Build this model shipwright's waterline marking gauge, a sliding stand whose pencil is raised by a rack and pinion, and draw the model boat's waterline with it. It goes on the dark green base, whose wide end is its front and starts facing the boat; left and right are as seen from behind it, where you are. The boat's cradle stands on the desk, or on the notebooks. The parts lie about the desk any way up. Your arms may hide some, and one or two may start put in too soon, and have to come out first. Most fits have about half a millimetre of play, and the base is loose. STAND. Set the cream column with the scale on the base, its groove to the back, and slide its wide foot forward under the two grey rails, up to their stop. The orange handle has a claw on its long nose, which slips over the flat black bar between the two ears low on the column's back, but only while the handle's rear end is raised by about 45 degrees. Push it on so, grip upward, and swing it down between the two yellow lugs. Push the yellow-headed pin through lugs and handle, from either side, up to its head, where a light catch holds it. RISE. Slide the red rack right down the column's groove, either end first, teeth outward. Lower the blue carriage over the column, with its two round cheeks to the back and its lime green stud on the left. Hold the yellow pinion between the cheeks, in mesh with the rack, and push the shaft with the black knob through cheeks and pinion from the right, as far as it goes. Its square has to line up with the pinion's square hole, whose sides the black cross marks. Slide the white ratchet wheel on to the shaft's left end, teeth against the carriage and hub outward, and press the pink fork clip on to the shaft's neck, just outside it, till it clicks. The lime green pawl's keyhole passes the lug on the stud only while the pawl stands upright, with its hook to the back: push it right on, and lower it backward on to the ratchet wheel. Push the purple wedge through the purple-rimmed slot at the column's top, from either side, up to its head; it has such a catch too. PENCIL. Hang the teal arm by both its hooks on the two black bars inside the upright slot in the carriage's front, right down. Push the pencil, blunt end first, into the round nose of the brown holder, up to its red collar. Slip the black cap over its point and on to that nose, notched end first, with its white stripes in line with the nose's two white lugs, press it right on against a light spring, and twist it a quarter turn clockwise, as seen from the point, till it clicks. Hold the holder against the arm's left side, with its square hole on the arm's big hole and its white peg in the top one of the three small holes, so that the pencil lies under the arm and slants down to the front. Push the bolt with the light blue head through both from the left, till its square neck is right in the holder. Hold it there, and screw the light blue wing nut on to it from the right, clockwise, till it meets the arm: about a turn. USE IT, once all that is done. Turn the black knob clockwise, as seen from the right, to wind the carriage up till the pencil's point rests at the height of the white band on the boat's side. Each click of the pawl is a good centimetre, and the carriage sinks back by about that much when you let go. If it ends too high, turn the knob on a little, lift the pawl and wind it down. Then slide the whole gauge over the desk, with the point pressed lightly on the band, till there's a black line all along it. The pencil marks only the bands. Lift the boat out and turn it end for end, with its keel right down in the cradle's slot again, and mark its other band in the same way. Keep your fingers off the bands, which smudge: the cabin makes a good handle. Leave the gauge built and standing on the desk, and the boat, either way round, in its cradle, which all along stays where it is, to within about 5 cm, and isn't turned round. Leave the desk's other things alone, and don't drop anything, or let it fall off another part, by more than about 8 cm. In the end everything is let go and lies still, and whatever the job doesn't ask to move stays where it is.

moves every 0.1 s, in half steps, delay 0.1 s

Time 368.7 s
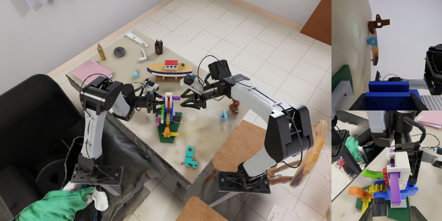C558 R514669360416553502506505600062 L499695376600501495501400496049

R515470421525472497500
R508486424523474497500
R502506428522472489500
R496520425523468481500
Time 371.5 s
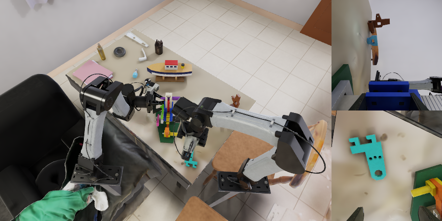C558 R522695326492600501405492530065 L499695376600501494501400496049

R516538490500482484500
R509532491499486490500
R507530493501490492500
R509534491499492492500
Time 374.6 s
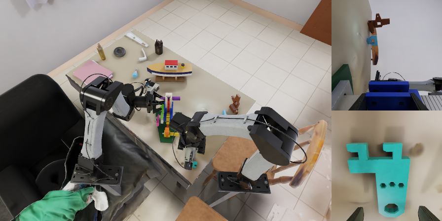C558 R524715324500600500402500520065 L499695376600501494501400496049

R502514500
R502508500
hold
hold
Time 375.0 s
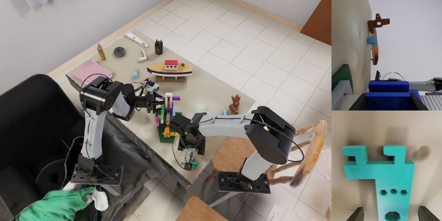C558 R525717324500600500402500520065 L499695376600501494501400496049

hold
R500500500500500500460
R500500500500500500460
R500500500500500500460
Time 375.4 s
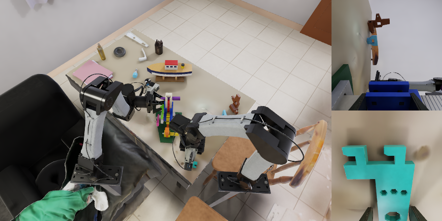C558 R525717324500600500402500520032 L499695376600501494501400496049

R500500500500500500468
R500500500500500500469
R500500500500500500469
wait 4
R501472504500502500490 L500500500500500500514
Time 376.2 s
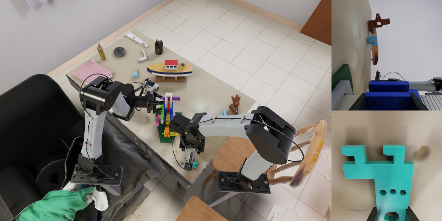C558 R525717324500600500402500520032 L499695376600501494501400496049

R503446506 L500500500500500500507
R494432527507510509490 L500500500500500500505
R474426553517518523490
R477436578522528529490 L475500507
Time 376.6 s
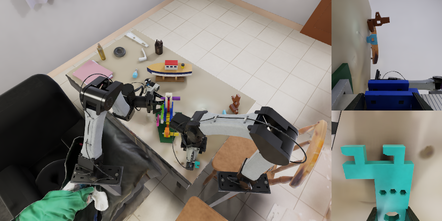C558 R526711325501600500403501523032 L499695375600501493500400496056

R486448587522534529490 L450500511502496500500
R493452596524538530490 L449488521508492501500
R499450597524540530490 L461478521514492502500
R499456566519528523490 L483478506514496502500
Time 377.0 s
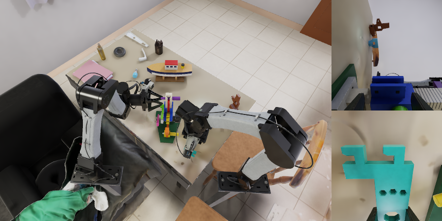C558 R525707339489599511409485539032 L491694380600501498501400495056

R505454563517528521490 L502462514528494502500
R510452572521530523490 L516452528536490505500
R510458562517528521490 L516452528536490503500
R516456561517528521490 L519436539548486503500
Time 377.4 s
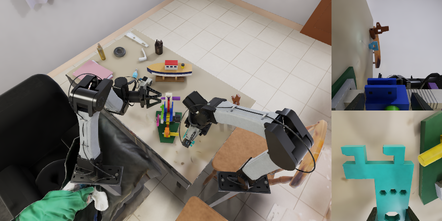C558 R527703349482596522417473549032 L491688383600504500503401485056

R523454566519530521490 L523438539548482505500
R522458558518526519490 L522448533542484506500
R527456554518528519490 L520440531546484506500
R532454559520530519490 L520438533547484511500
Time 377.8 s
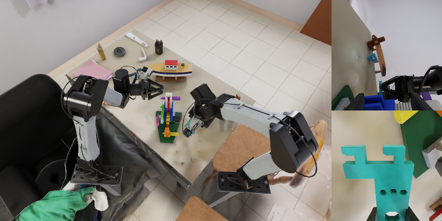C558 R530699358478592533426462556032 L493681388600506506508405471056

R531458551518528517490 L519444527543486508500
R537454552518528517490 L517446525545486512500
R543452554520530519490 L513460520540486516500
R542454550520528517490 L512468516536488515500
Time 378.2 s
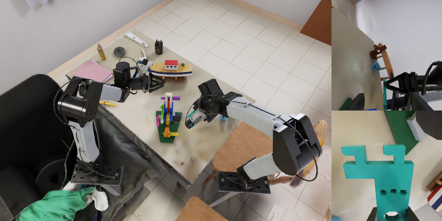C558 R536695368477586545438451562032 L495675391598512513516410459056

R544450546520526517490 L507494511531490521460
R550448547522528517490 L503526505522492527460
R548450545520526517490 L504534503520494527466
R549446541520526515490 L501544494520500529483
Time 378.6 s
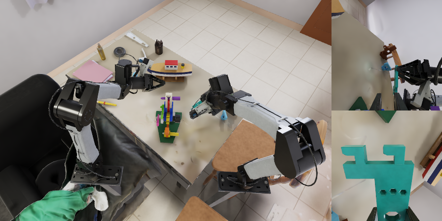C558 R543689376478579557450441563032 L495679391596523517528415455002

R553444540522528515490 L496552487518504533500
R553444538522526515490 L494550485516504532500
R560442535522528515490 L493548479518508533500
R566442535524528515490 L490550472516512532500
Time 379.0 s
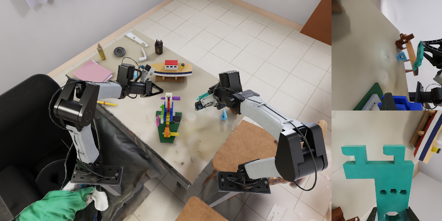C558 R551683383482572567461432563032 L492690387591539513541420457000

R560444531522526515490 L490546472514514530500
R563440527522526513490 L488542468514518528500
R565436527524526513490 L485544462512520530500
R561438523524524513490 L487542462510520528500
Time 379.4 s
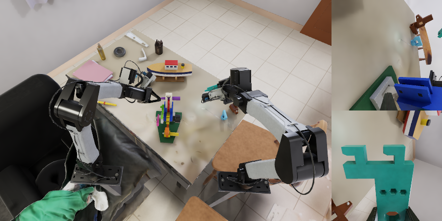C558 R561677389488563577473424559032 L489699380584554505550426456000

R547440529524518515490 L487540464511522524500
R534440535526512520490 L487542464509522521500
R496450546523496523490 L491540475508518517500
R461464551517482525490 L498540486507512511500
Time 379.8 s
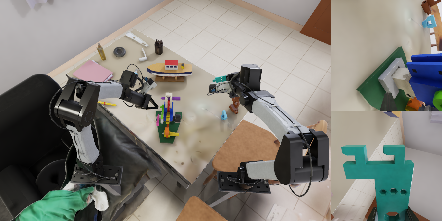C558 R567669395491551586482414549032 L486704375579562499553432450000

R452476544509478521490 L499538490505508509500
R439466546513474522490 L502540488501506508500
R428450551519468523490 L500542484497506508500
R431454545515470520490 L500544482495506505500
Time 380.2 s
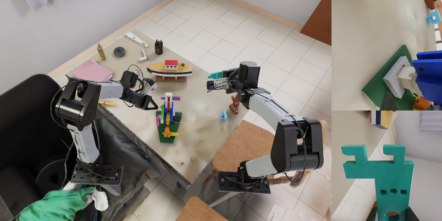C558 R561670402477546586484411544032 L486705375578563500553434447000

R422462540513466522490 L500544482495504505500
R411462542517462523490 L500542482495504505500
R424462536513468520490 L499542478493504507500
R419470529511464520490 L497546475491504507500
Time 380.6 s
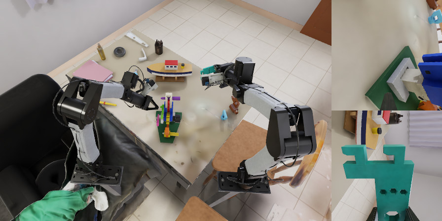C558 R550670409461540583485408537032 L486707376578562500553434446000

R413464530515460522490 L497548475493504507500
R426464524513466520490 L497544475493504505500
R423474518509462519490 L494546471491502509500
R415474518513458520490 L492548469488502511500
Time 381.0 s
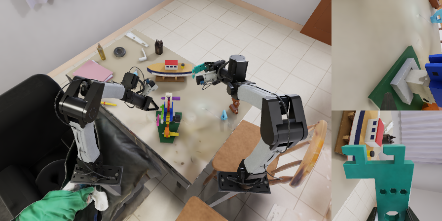C558 R540671413445532577486406530032 L486709377578562500552435445000

R403478517515452522490 L489552466488502512500
R400488508513448520490 L487556464488502514500
R403496499511446520490 L487552466488502514500
R406496493513446520490 L490544468490502513500
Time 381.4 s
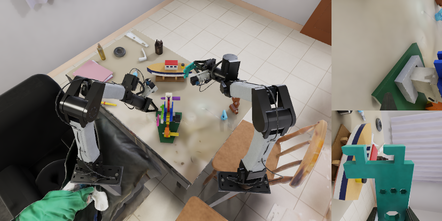C558 R527673417427521565489402519032 L485712376576565500555435447000

R409502483512444518490 L492538471490502511500
R412508478510444516490 L494536469491504509500
R419512471512444514490 L494536469489504507500
R424518465512444514490 L494536469489504507500
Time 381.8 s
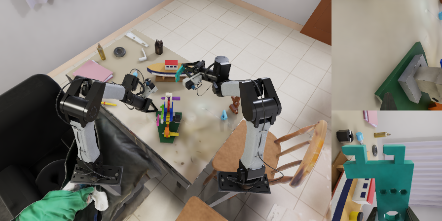C558 R514678415411511545492401509032 L485713375575566500556436447000

R429526456511444512490 L496530473491502507500
R438530453509446511490 L495526477493502507500
R455516461505458509490 L495526479493502507500
R467512463503466506490 L495526481493500507500
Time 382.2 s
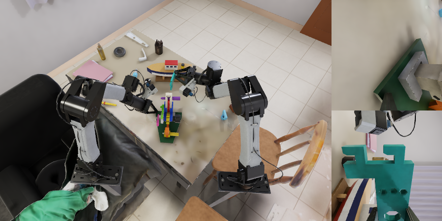C558 R505685409403504523496400501032 L485713374576565498554435447000

R472504466505470505490 L496524485495500507500
R474506468505474505490 L494524485495500507500
R477504475504478503490 L494524487495500507500
R483500475502484502490 L494522487495500507500
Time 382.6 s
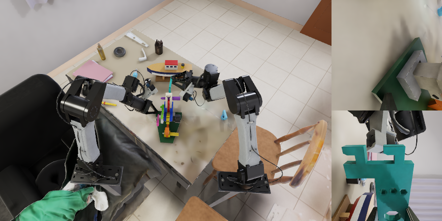C558 R502688404401502512498400498032 L485713374576565498554435447000

R489492478502488502490 L494522487495500507500
R491492479502492502490 L493522489495498507500
R491498477498492502490 L495522489495498507500
R491498475498494502490 L493522489495498507500
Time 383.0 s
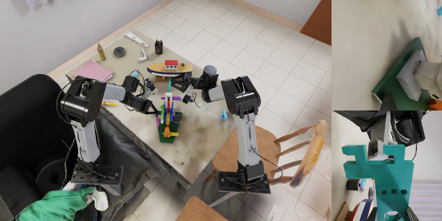C558 R501688402400501509498400496032 L485713374576565498554435447000

R491496475498494502490 L494524487493498507500
R493494477496494499490 L494524487493498507500
R494490485498494500490 L494524487493498509500
R495484491 L494524487493498509500
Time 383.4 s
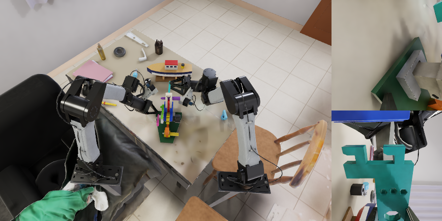C558 R501691399400502507498400498032 L486713374577564498554435447000

R495478493 L493522489495498507500
R495478493 L493522489495498507500
R495480493 L493522489495498507500
R497478495 L493524489495498509500
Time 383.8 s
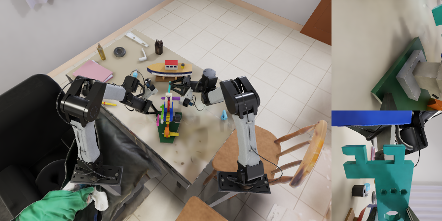C558 R500691399400502506498400498032 L486713374577564498553434447000

R498478498 L493524489495498509500
R498478500 L493524489495498509500
R500482500 L493522489495498509500
R500488502 L493522489495498507500
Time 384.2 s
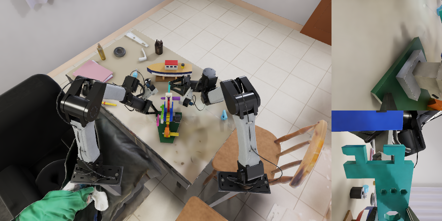C558 R500689398400501505499400497032 L486713374577564498553434447000

R500496502 L493522491495498507500
L493524489495498509500
L493524489495498509500
L493522491495498507500
R504496501500502502490 L493522491495498509500
R510494499502504502490 L493522489495498509500
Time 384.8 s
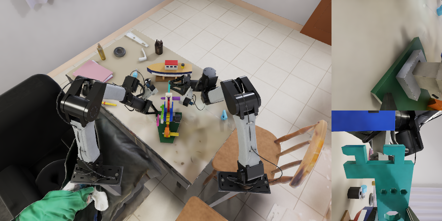C558 R500688398400501505499400496032 L486713374577564498553434447000

R512496498 L493522491495498507500
R512502498 L493522491495498507500
R512504500 L493522491495498509500
R510506501 L493522491495498509500
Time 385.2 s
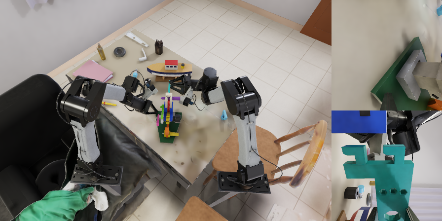C558 R500687397400500505500400495032 L486713374577564498553434447000

R508506501 L493522491495498507500
R506504501 L493522491495498507500
R506502503 L493522489495498509500
R506500503 L493522491495498509500
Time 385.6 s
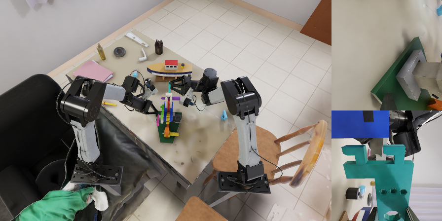C558 R500688397400500505500400496032 L486713374577564498553434447000

R506500503 L493522491495498507500
R504500503 L493522491495498507500
R504500503 L493522489495498509500
L493522489495498509500
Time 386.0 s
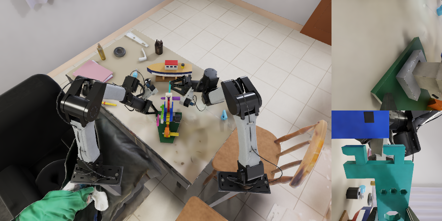C558 R501687397400500505500400496032 L486713374577564498553434447000

L493522491495498507500
L493522491495498507500
L493522491495498509500
L493522489495498509500
R499502496 L493522491495498507500
R497504490498500498490 L493522491495498507500
R496504487 L493522491495498509500
R495500493 L493522491495498509500
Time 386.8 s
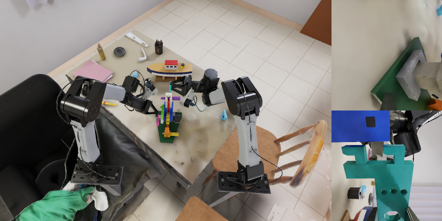C558 R501688396400501506499400498032 L486713374577564498553434447000

R494500497 L493522491495498507500
R492504497 L493522491495498507500
R492504497 L493522491495498509500
R492504499 L493522489495498509500
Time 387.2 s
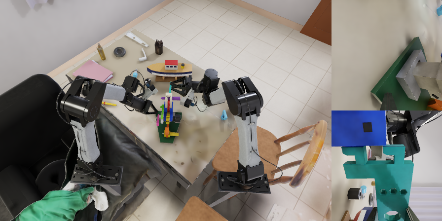C558 R501687396400501506499400497032 L486713374577564498553434447000

R496502499 L493522491495498507500
L493522491495498507500
L493522491495498509500
L493522489495498509500
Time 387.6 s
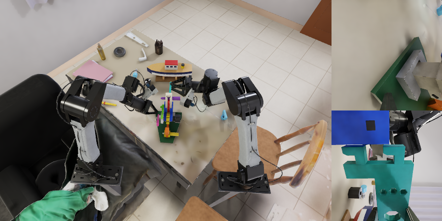C558 R501688396400501506499400497032 L486713374577564498553434447000

L493522491495498507500
L493522491495498507500
L493522491495498509500
L493522489495498509500
L493522491495498507500
L493522491495498507500
L493522491495498509500
L493522489495498509500
L493522491495498507500
L493522491495498507500
L493522491495498509500
L493524489495498509500
L493522491495498507500
L493522491495498507500
L493522491495498509500
L493522491495498509500
L493522491495498507500
L493522491495498507500
L493522491495498509500
L493522489495498509500
L493522491495498507500
L493522491495498507500
R498500498 L493522491495498509500
R498498498500502502490 L493524489495498509500
L493522491495498507500
L493522491495498507500
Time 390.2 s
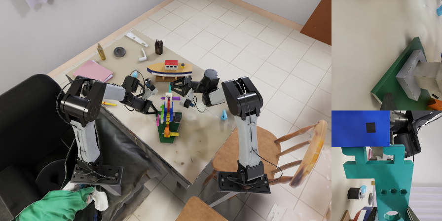C558 R501687395400501506499400496032 L486713374577564498553434447000

L493522491495498509500
L493522491495498509500
L493522491495498507500
L493522491495498507500
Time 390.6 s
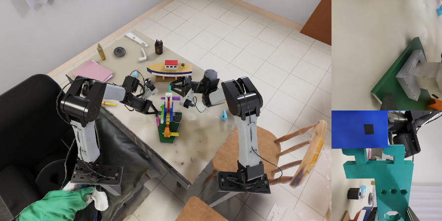C558 R501687395400500507499400497032 L486713374577564498553434447000

L493522491495498509500
L493522489495498509500
L493522491495498507500
L493522491495498507500
L493522491495498509500
L493522489495498509500
L493522491495498507500
R500502498 L493522491495498507500
R501502496 L493522491495498509500
R501502494 L493522491495498509500
R499500494500498500490 L493522491495498507500
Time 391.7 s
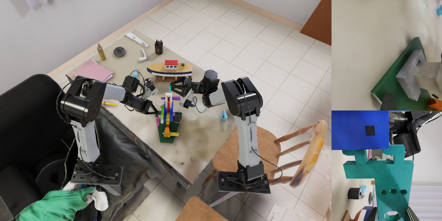C558 R501688395400501507499400497032 L486713374577564498553434447000

R499498492 L493522491495498507500
R498496488 L493522491495498509500
R497496490 L493522489495498509500
R497496492 L493522491495498507500
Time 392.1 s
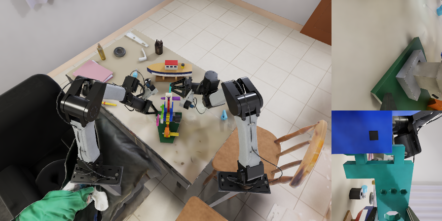C558 R501688394400501508499400498032 L486713374577564498553434447000

R499494496 L493522491495498507500
R499494496 L493522491495498509500
R499494496 L493522489495498509500
R499494496 L493522491495498507500
R499496496 L493522491495498507500
L493522491495498509500
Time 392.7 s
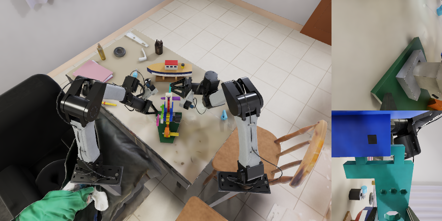C558 R501688394400500507499400497032 L486713374577564498553434447000

L493522489495498509500
L493522491495498507500
L493522491495498507500
L493522491495498509500
L493522489495498509500
R499500492 L493522491495498507500
R498502486500498500490 L493522491495498509500
R498502484 L493522491495498509500
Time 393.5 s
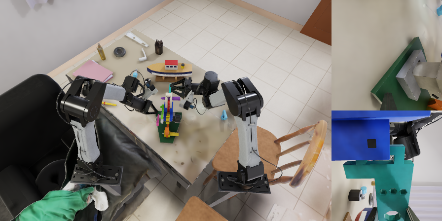C558 R501688393400500507499400497032 L486713374577564498553434447000

R498502484500496498490 L493522491495498507500
R498502484 L493522491495498507500
R498500484 L493522491495498509500
R500502488 L493524491495498509500
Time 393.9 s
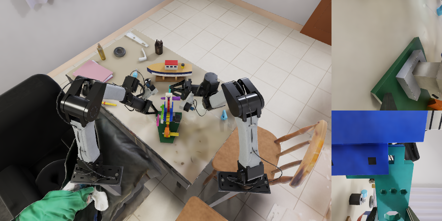C558 R500688390400501506499400497032 L486713374577564498553434447000

R499504494 L493522491495498507500
R499504494 L493522491495498507500
R499504494 L493522491495498509500
R499504494 L493522489495498509500
R499504494 L493522491495498507500
R499504494 L493522491495498507500
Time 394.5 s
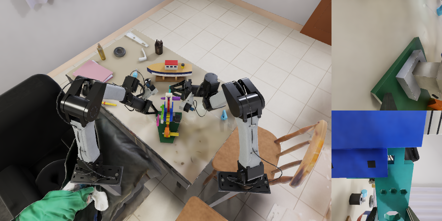C558 R501687390400501506499400497032 L486713374577564498553434447000

R499504494 L493522491495498509500
R499504494 L493522491495498509500
R499504494 L493522491495498507500
R499504494 L493522491495498507500
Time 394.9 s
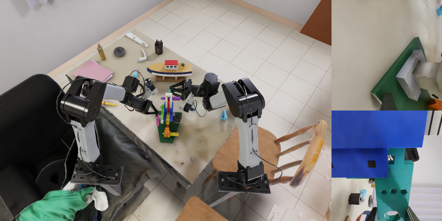C558 R501687390400501506499400496032 L486713374577564498553434447000

R499504494 L493522491495498509500
R499504496 L493524489495498509500
R499504496 L493522491495498507500
R501514496494498499490 L493522491495498509500
R500522498492500499490 L493522491495498509500
R500526498490500499490 L493522491495498507500
R500532500488500498490 L493522491495498507500
R502538502488502498490 L493522491495498509500
R502538502488502498490 L493522491495498509500
R502544502486502498490 L493522491495498509500
R502550502486502498490 L493522493495498509500
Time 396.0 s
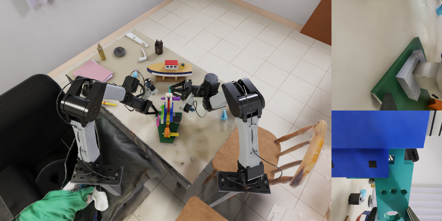C558 R501687389400500506499400495032 L486713374577564497553434447000

R502550502486502498490 L493522493495498509500
R502548502486502496490 L493522493495498509500
R502544502486502496490 L493522493495498509500
R502542502486502496490 L493522493495498509500
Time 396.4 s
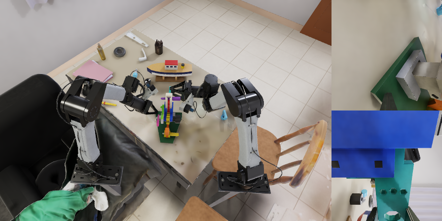C558 R501689390400500507499400496032 L486713374577564497553434447000

R502540502488502496490 L493522493495498507500
R502540502488502496490 L493522493495498509500
R502536502488502496490 L493522491495498509500
R500524500492500499490 L493522493495498509500
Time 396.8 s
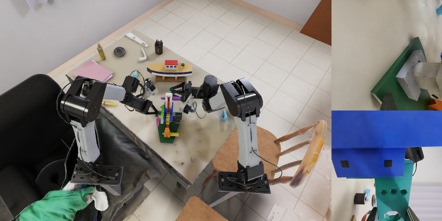C558 R501691390400501508499400499032 L486713374577564497553434447000

R500520500 L493522493495498509500
R500518498 L493522493495498509500
R500516498 L493522493495498509500
R500516498 L493522493495498509500
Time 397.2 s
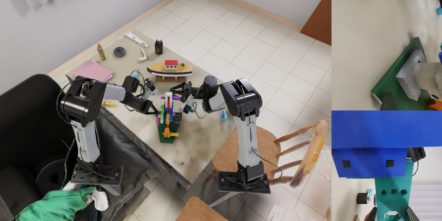C558 R501692390400501508499400501032 L486713374577564497553434447000

R500516498 L493522493495498509500
R500516498 L493522493495498509500
R500516498 L493522493495498509500
R500516498 L493522493495498509500
R500516498 L493522493495498509500
R500516498 L493522493495498509500
R500516498 L493522493495498507500
R500508498500500500514 L493522493495498509500
R502500500 L493522493495498509500
R502500500500500500496 L493522493495498509500
R503488510504504501487 L493522493495498509500
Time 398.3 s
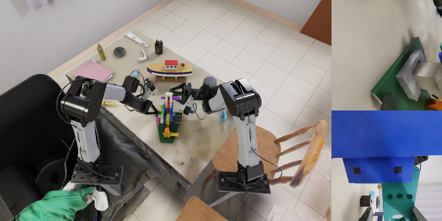C558 R501693389400501506499400501038 L486713374577564497553434447000

R503492506502504500508 L493522493495498509500
R503496506500504500513 L493522493495498509500
R503492508502504500506 L493522493495498509500
R502488512504506501500 L493522493495498509500
